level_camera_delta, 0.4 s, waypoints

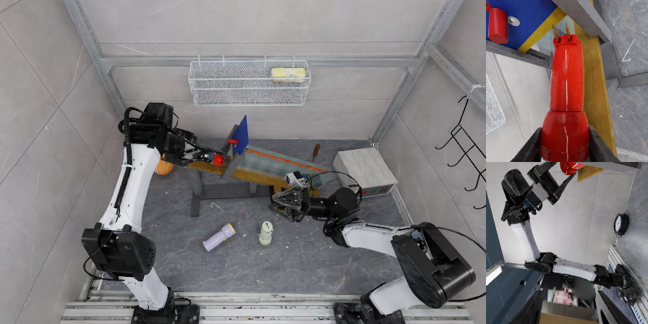R 89 631 365, -99 -12 4, -12 99 4, 55. L -161 591 529, 31 79 52, -29 60 -74, 45. Camera 896, 0 77 63, 100 0 0

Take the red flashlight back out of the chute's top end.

R501505505486502499501 L570501375534517470455
